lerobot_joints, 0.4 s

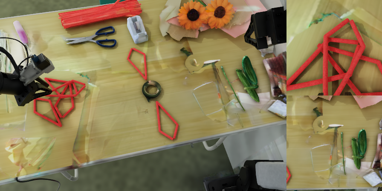R joints -13 78 99 -83 -5 -11, 280 -358 308, 47 -2 -88, -1 -100 1, 92. L joints -3 114 75 -37 37 63, 401 190 54, 17 -61 -78, -95 -31 4, 23. Camera -4 1 703, 44 -13 -89, -23 -97 3
{"right_j1.pos": -12.7, "right_j2.pos": 77.8, "right_j3.pos": 98.5, "right_j4.pos": -83.3, "right_j5.pos": -5.3, "right_j6.pos": -11.5, "right_grip.pos": 100, "left_j1.pos": -2.7, "left_j2.pos": 113.6, "left_j3.pos": 74.8, "left_j4.pos": -36.7, "left_j5.pos": 36.9, "left_j6.pos": 63.4, "left_grip.pos": 25}

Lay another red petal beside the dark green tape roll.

{"right_j1.pos": -12.7, "right_j2.pos": 77.8, "right_j3.pos": 98.5, "right_j4.pos": -83.3, "right_j5.pos": -5.3, "right_j6.pos": -11.5, "right_grip.pos": 100, "left_j1.pos": -3.9, "left_j2.pos": 120.1, "left_j3.pos": 80.6, "left_j4.pos": -39.4, "left_j5.pos": 38.4, "left_j6.pos": 61.5, "left_grip.pos": 25}
